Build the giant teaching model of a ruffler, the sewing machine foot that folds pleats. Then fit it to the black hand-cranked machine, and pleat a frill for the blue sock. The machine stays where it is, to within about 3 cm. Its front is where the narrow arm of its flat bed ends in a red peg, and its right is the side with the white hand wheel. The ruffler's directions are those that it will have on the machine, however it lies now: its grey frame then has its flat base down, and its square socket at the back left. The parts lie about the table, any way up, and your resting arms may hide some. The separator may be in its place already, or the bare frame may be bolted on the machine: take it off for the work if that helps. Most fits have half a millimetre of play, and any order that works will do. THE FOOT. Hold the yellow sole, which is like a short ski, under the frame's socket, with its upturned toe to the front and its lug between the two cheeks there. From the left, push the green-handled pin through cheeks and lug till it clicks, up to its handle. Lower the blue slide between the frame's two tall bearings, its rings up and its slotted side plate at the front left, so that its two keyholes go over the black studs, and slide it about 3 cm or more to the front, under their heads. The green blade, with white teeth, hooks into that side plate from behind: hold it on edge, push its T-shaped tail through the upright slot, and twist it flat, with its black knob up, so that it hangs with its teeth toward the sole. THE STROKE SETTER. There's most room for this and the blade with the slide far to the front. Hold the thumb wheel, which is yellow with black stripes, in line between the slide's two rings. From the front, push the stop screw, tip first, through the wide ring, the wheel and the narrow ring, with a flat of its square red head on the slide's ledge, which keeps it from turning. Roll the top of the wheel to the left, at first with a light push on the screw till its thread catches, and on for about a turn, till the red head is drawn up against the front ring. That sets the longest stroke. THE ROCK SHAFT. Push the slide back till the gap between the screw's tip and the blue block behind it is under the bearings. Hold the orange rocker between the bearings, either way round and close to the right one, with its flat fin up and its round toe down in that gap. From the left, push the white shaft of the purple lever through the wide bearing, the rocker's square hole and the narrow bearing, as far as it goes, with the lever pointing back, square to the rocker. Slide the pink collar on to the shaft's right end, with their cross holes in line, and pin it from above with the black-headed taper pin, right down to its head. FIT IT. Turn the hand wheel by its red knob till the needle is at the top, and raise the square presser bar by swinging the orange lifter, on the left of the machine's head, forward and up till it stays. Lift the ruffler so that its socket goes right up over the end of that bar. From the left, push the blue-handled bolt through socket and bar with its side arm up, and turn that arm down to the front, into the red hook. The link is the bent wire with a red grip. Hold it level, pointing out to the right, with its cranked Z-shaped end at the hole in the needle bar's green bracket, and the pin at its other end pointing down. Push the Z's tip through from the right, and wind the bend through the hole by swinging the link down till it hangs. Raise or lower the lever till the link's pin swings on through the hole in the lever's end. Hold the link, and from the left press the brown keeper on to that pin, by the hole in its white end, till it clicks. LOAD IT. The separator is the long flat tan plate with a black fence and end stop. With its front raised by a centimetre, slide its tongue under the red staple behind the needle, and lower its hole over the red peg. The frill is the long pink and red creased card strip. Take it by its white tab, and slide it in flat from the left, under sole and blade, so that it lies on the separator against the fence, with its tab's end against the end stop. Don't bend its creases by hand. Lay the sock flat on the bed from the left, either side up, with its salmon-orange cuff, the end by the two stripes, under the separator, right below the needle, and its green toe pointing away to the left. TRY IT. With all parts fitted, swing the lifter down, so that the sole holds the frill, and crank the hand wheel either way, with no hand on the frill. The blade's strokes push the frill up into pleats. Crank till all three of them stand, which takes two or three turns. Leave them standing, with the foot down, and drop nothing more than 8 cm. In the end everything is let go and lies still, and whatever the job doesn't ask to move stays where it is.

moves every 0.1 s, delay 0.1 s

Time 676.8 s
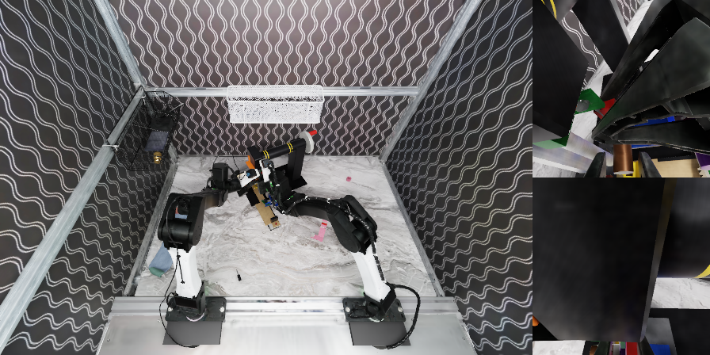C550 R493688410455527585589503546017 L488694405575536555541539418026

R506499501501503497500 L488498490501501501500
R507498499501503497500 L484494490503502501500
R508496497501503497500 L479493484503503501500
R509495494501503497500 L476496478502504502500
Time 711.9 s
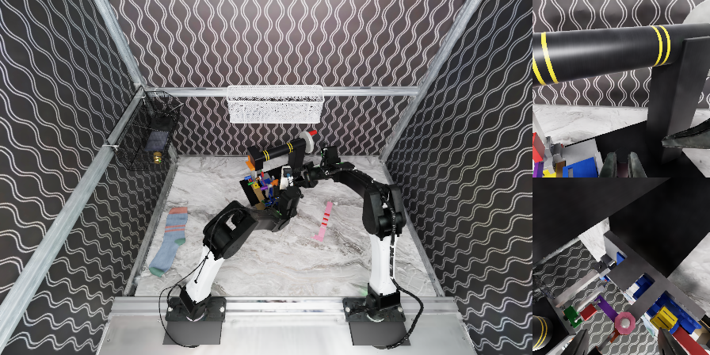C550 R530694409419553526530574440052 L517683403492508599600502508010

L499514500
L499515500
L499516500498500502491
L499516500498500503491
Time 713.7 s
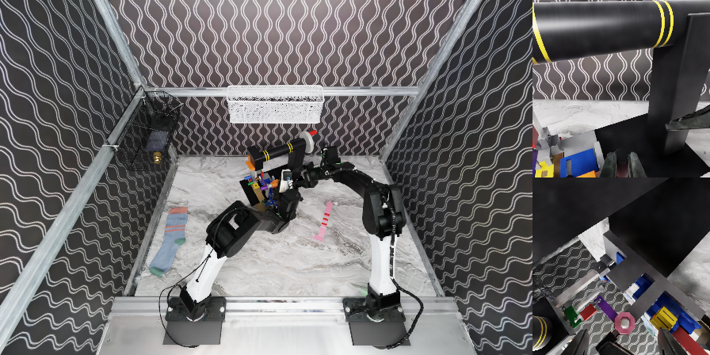C550 R530694409419553526530574440052 L517688403492509599600503507010

L499504500
L499504500
L500505500
L500505500
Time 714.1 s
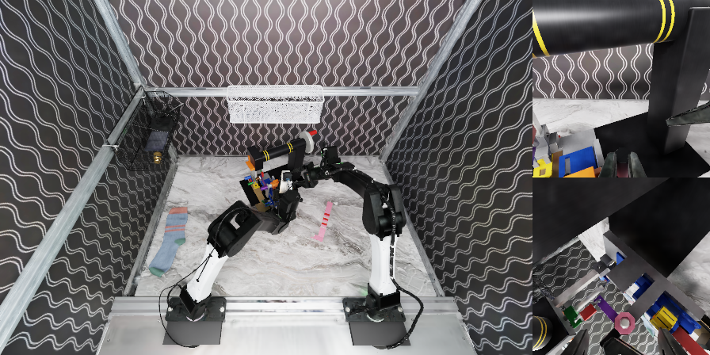C550 R530694409419553526530574440052 L517689403492509599600503507010

L499504500
L499505500
L499505500
L500505500
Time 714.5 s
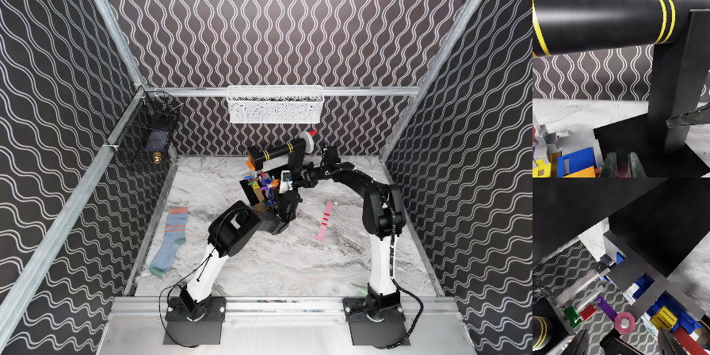C550 R530694409419553526530574440052 L517689403492508599600502507010

L499504500
L500504500
L500504500
L499504500
L500504500
L500504499
L500504500
L499504500
L499504500
L500504499
R503490508508500503500 L501502499499500501514
R506481515516500506500 L502500499500500500506
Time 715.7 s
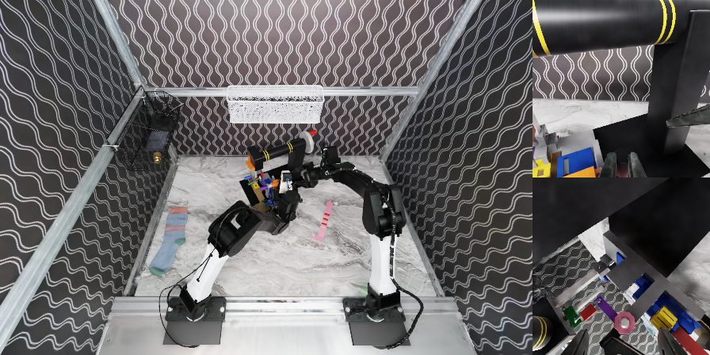C550 R530694409419553526529574440052 L517689403492508599600501508010

R516472518522502509500 L503500499
R525462519527503511500 L503497499
R530452517529504512500 L504496497
R530438516533504513500 L503496494501500499500
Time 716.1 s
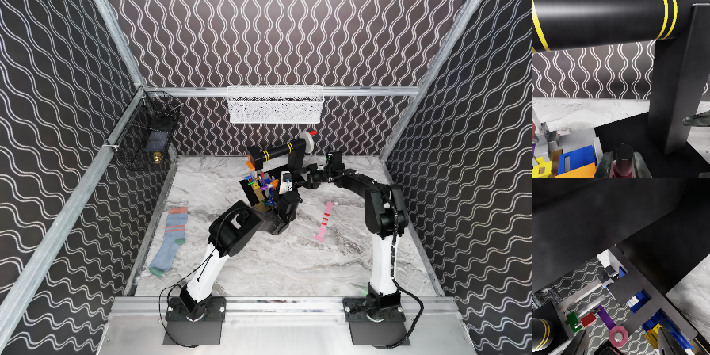C550 R536698412419546535523581447052 L516690403492508599600502508016

R528428516536503513500 L503495489
R527426514536502513500 L503494484
R526430513535502512492 L508493477500502500521
R527434511534503511492 L513492472498506502521
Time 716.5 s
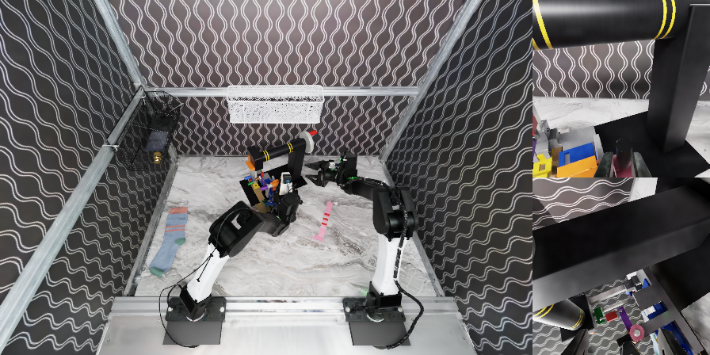C550 R546690417418528550511593466051 L517692401493508599600503507020

R525436510534503511495 L516485471498512503512
R524439511533504511500 L521471472500517501500
R521445514532504510500 L525460475502522498500
R519456516528505510500 L529458476502526498500
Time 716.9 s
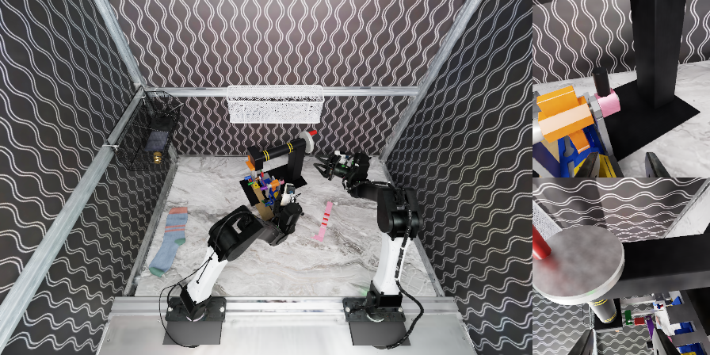C550 R555677422420505560500600492045 L519700392502519598599514496036

R512464522525506510500 L529464476501528500500
R507461528525507510500 L527470477500528501500
R501453535527508510500 L527471477500529502500
R499451538527509510500 L527470477500529501500
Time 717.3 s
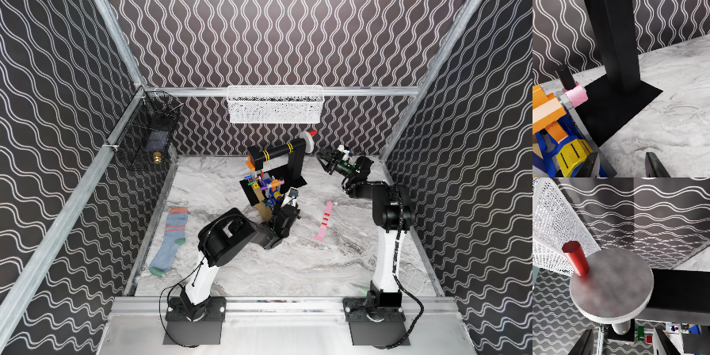C550 R559673429423486563491599510045 L524700385524527593594518471036

R492458530523506508500 L528469476500529501500
R488468521518503506500 L526469477500529501500
R491477510511502504500 L524470478500528501500
R496481505508502503500 L522471477500528501500
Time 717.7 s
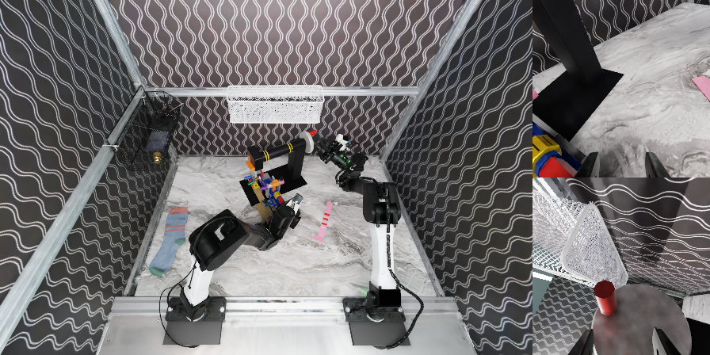C550 R556666439427470561486595529045 L529703377544538581582521446036

R500484502506502502500 L522472477500528500500
R501484501506502502500 L521473477500529500500
R501485501505502501500 L521473478501529500500
R501486501505502501500 L520473478501529500500
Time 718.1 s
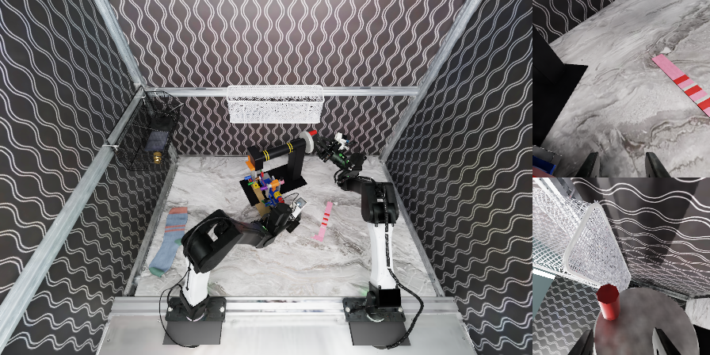C550 R556665440427468561485594531045 L532706371559548565565520427036

R501488501504502501500 L521471479501529500500
R500491501503501501500 L522469481502529499500
R499496500 L523465484502529498500
R499499500 L523465485502530497500
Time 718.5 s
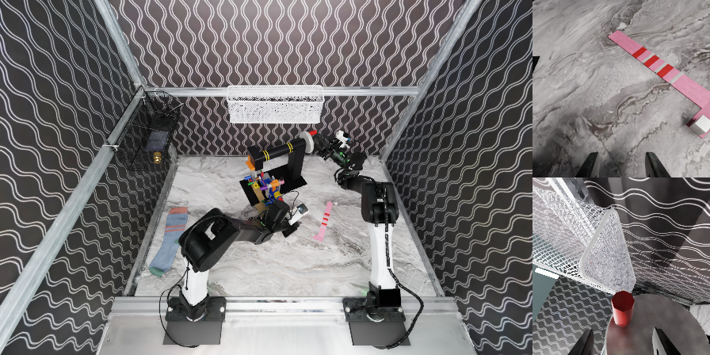C550 R556662440429465561484592535045 L534711364568559544544516411036

R499502500 L521470485502530498500
R499502500 L519475484501530499500
R500502500 L517483483500530500500
L515490482498530501500
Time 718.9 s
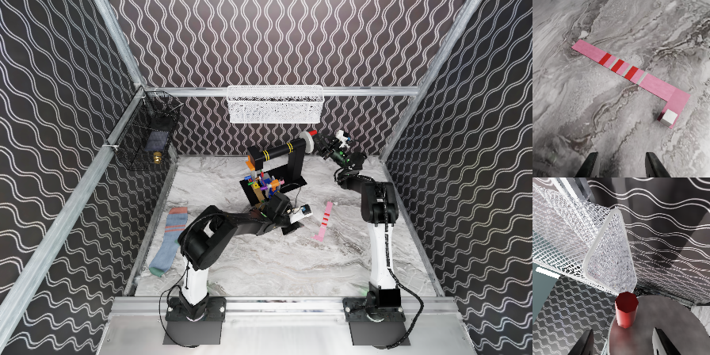C550 R556661440429465561484592535045 L537709360574563523520512403036

R500502500 L513493481497529502500
R500502500 L512492481497529502500
L512491481497529501500
R500502500 L511490482497530501500
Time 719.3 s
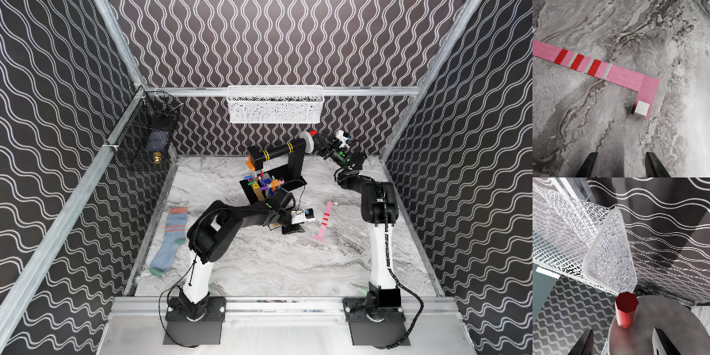C550 R556661440429465561484592535045 L538714356571570500495504400036

R500502500 L510491480496530501500
R500502500 L508491479495529501500
L506488481496522499500
L508485487498515497500
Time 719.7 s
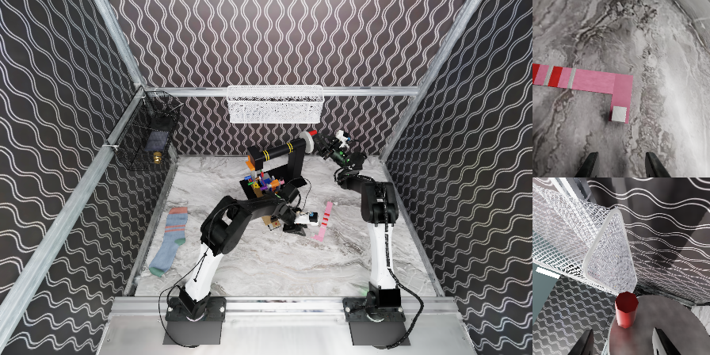C550 R556661440429465561484592535045 L540717353564574479471497404036

L510481493500510495500
L515478500502507492500
L517477504503505491500
L518477504503504491500
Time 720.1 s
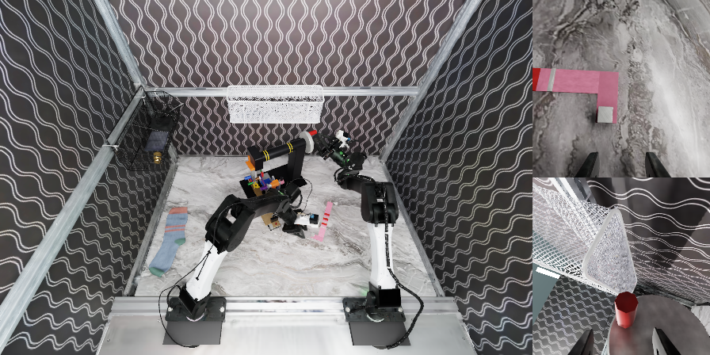C550 R556661440429465561484592535045 L540718351560575472465494407036

L519477505503504491500
L518477505503504491500
L515477503503504491500
L513477500502504492500
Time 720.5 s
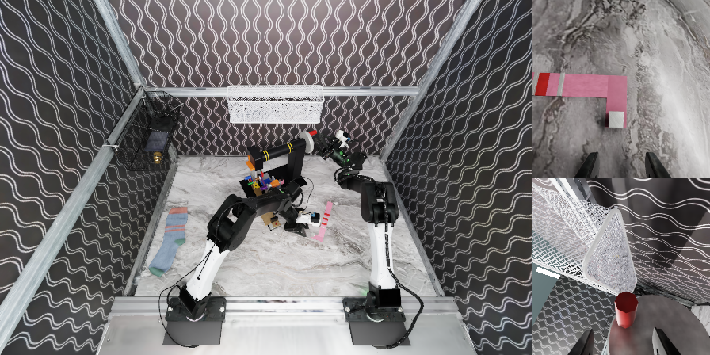C550 R556661440429465561484592535045 L541718353561575473464495407036

L513478499502504492500
L513478499502504492500
L513477500502503492500
L511480500502503493500
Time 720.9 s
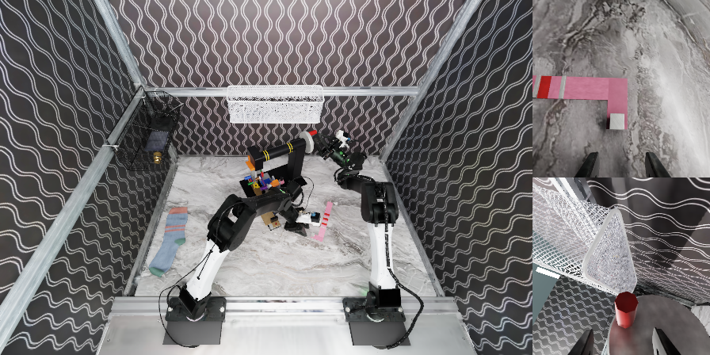C550 R556661440429465561484592535045 L542717353561574473463496407036

L508485499502502495500
L505488499502502496500
L504491500502501497500
L503492501
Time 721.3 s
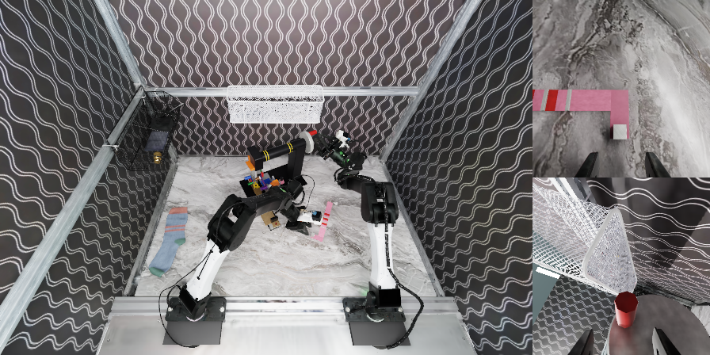C550 R556661440429465561484592535045 L544715353564571471461497408036

L502492502
L501493502
L501494502
L500496501
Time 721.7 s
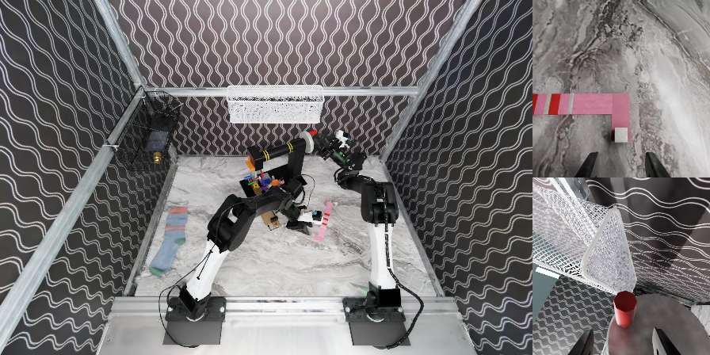C550 R556662440429465561484592535045 L545714353565571472461499408036

hold
hold
L499502499
L499502499
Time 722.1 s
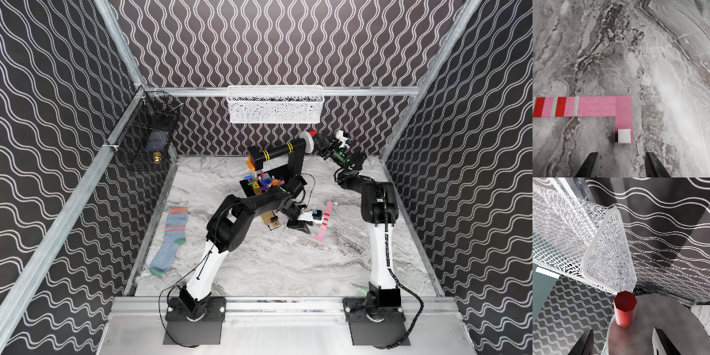C550 R556662440429465561484592535045 L545712353565570473461500408036

L499502499
L499502499
L499502499
L499502499
L499502499
L498502500
L506500503500500494500
L514499506500501486500
L513506504499500486500
L509511502497500489500
L505516500496499493500
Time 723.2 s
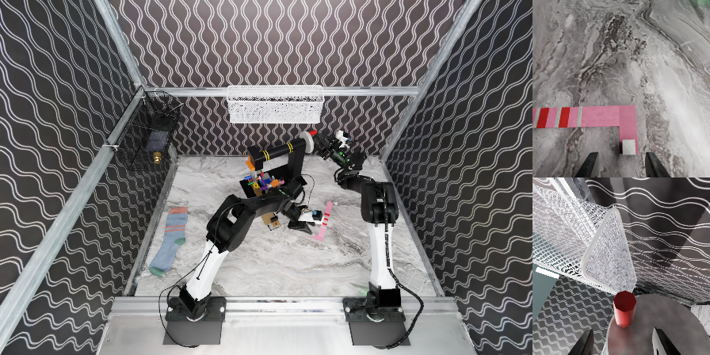C550 R556662440429465561484592535045 L547713353571565472460505408036

L503515501496499496500
L502518500496500498500
L502519499496500499500
L501523497495500501500
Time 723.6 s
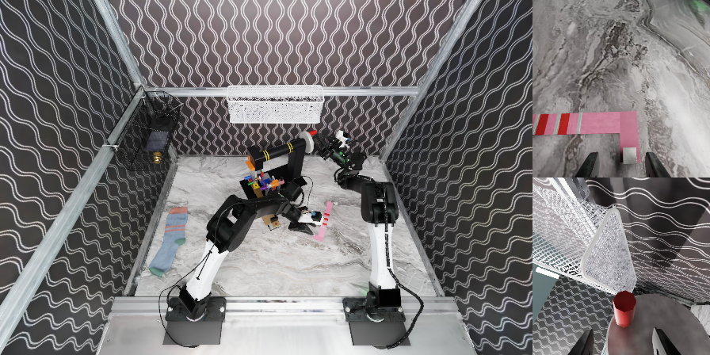C550 R556662440429465561484592535045 L548714353574561472461506408036

L500526496494499502500
L500526496494499502500
L500526495494500502500
L501525494495501502500
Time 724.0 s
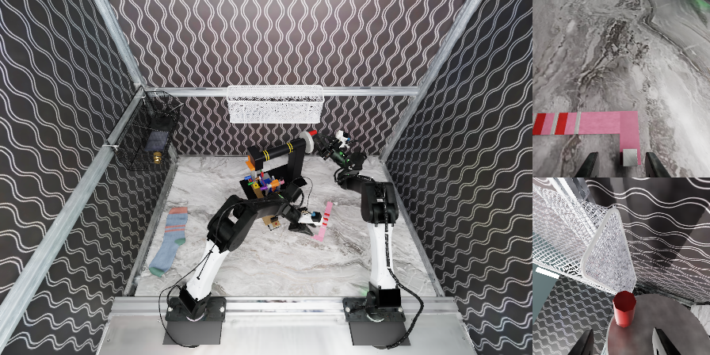C550 R556662440429465561484592535045 L549715353574561472461506408036

L501523494495501502500
L500520495495500502500
L500518497496500502500
L499518497496500502500
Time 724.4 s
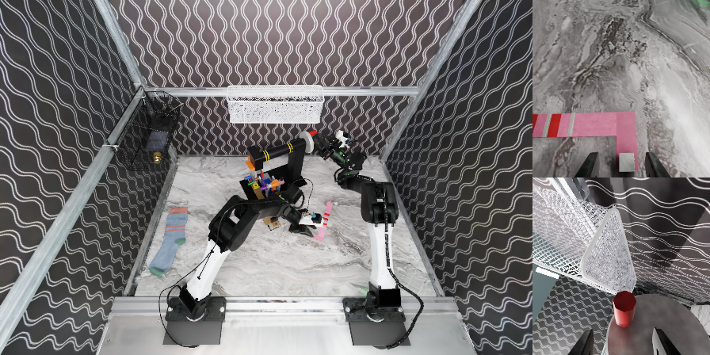C550 R556662440429465561484592535045 L549717352574561471461505408036

L499518497496500502500
L499518497496500502500
L499516498496500502500
L499510498
L500502499
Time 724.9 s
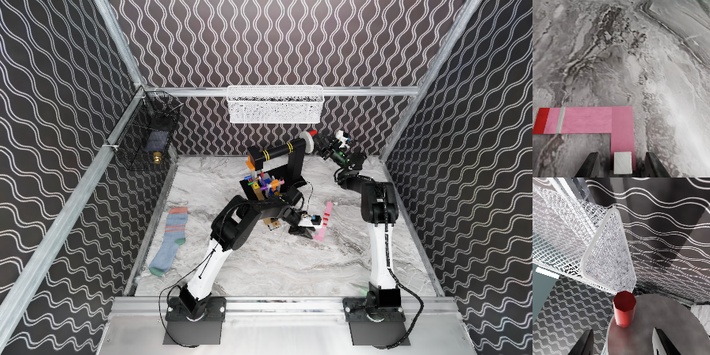C550 R556662440429465561484592535045 L549721351573562470461501408036

L501497501
L501497501
L501497501
L501497501
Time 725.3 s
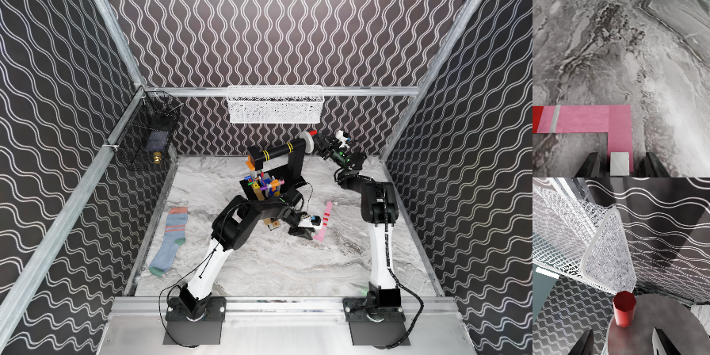C550 R556662440429465561484592535045 L549722351573561469461500408036

L501497501
L501498501
L501498501
L501498501
L501498501
L500496502501500499489
L500495504501500499489
L500495503501500499494
L500495503
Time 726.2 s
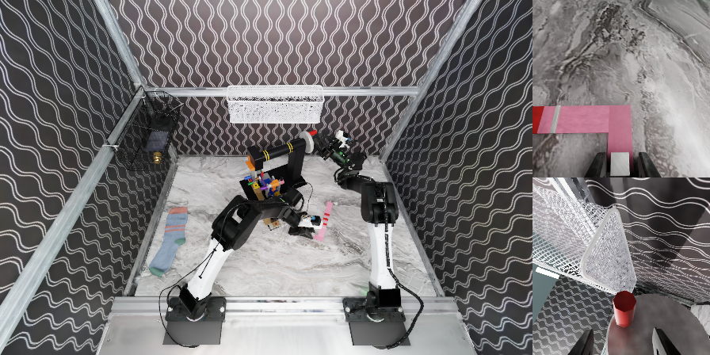C550 R556662440429465561484592535045 L549722351573561469461500408026

L499497502
L499497502
L499497502
L499497502
L499497502
L499498501
L500498500
hold
hold
hold
L500498501
L500498501
L500498501
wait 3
L500499500500500500475
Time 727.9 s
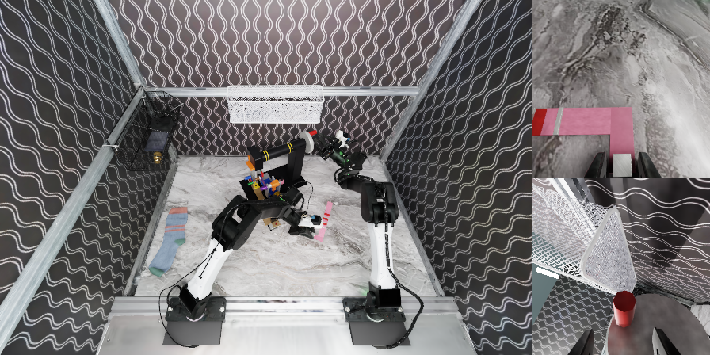C550 R556662440429465561484592535045 L549721351573561469461500408026

L500499500500500500475
L500499500500500500490
L500499500500500500490
L500499500500500500490
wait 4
L498496498499500501490
L496492496
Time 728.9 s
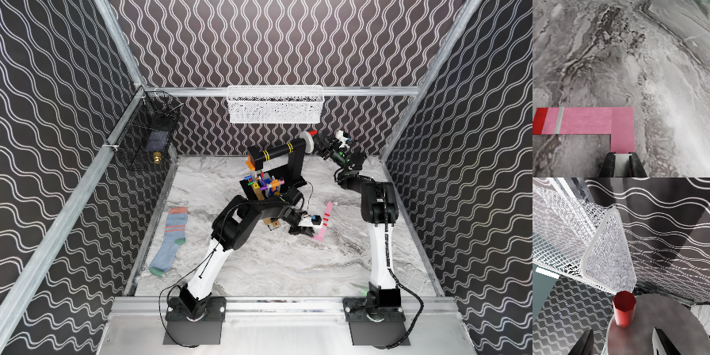C550 R556662440429465561484592535045 L549721351573561469461500408011

L494483495500498500490
L493475496502496498490
L484475486501494498490
L478479480500492499490
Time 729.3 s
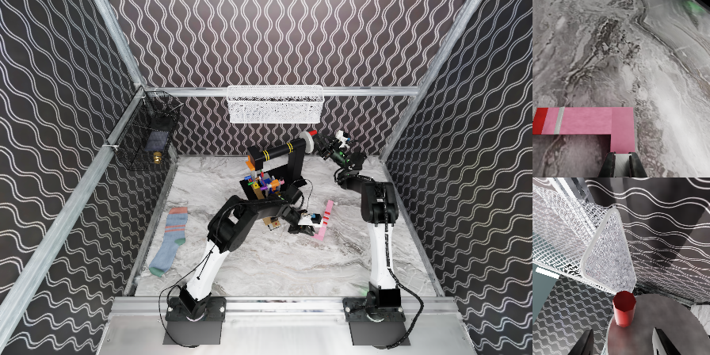C550 R556662440429465561484592535045 L548715349574560470461501408011

L482491484499493501490
L484495488499492501490
L486499491500492502490
L482503487499492503490
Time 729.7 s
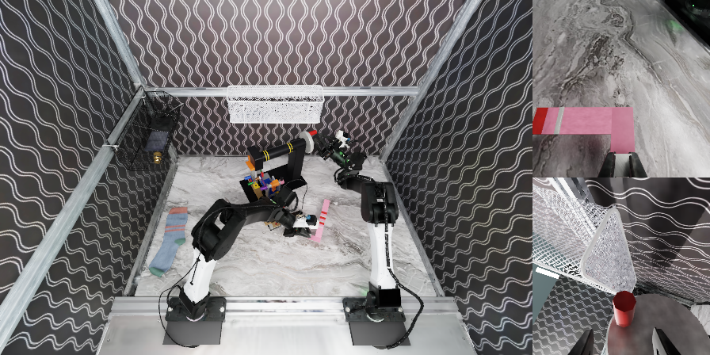C550 R556662440429465561484592535045 L542708343576558473465502406011

L485501491500493503490
L490502497501494502490
L491505498501495503490
L491508497500495503490
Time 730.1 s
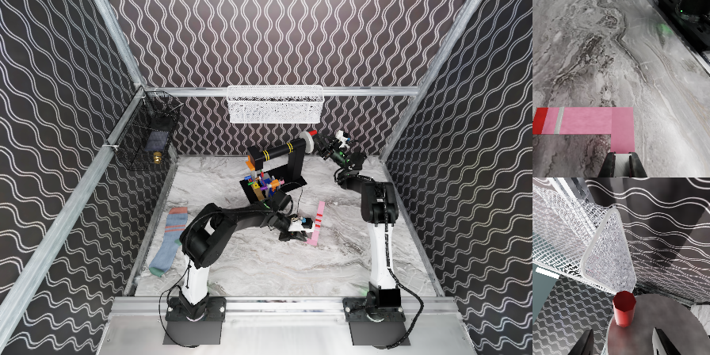C550 R556662440429465561484592535045 L538705339577558475469501405011

L490510496500496504490
L491509496500496503490
L492508497501496503490
L491508496500496503490
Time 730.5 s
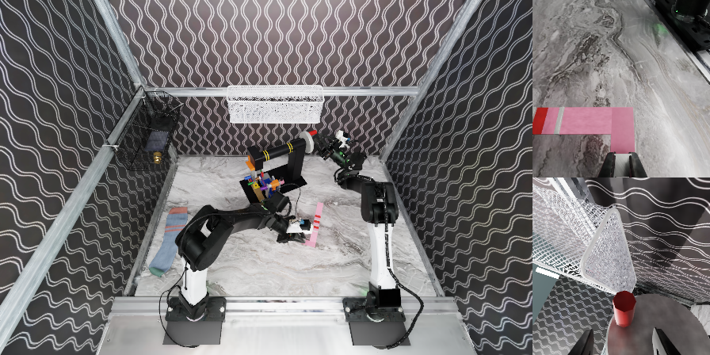C550 R556662440429465561484592535045 L536704337577558475469500405011

L493508498501497503490
L495509500501497503490
L496510502501497503490
L496511501500497504490
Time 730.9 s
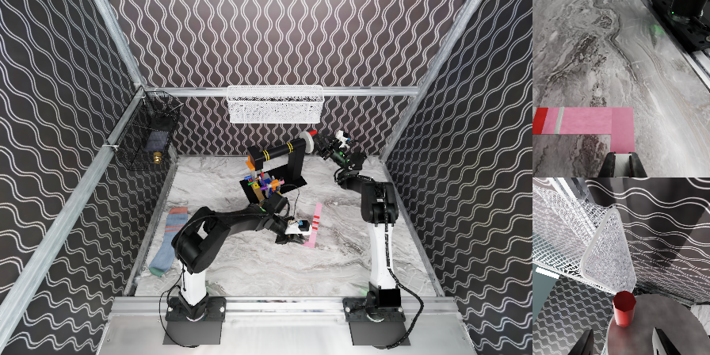C550 R556662440429465561484592535045 L535703336578558475470500405011

L496512501500497504490
L496511501500497504490
L496510501500497503490
L498507501
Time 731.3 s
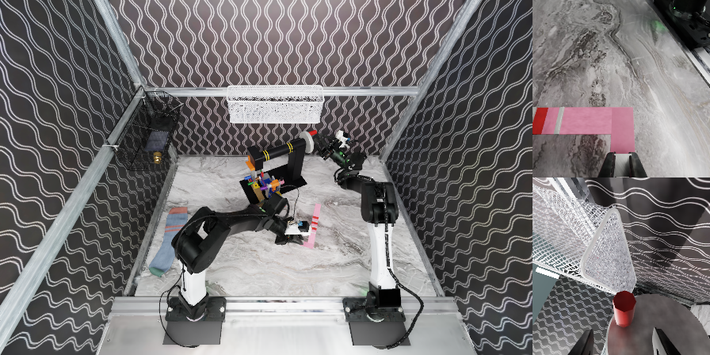C550 R556662440429465561484592535045 L534705336577560476471500404011

L500504502
L501501502
hold
hold
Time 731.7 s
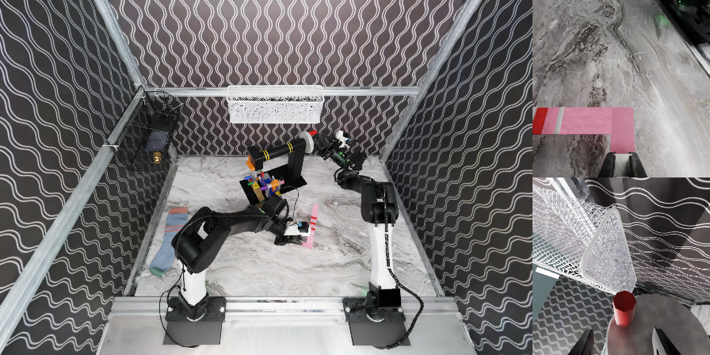C550 R556662440429465561484592535045 L533706336576561478473500404011

hold
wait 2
L497497501501494499490
L494493502502487497490
L483493493501483498490
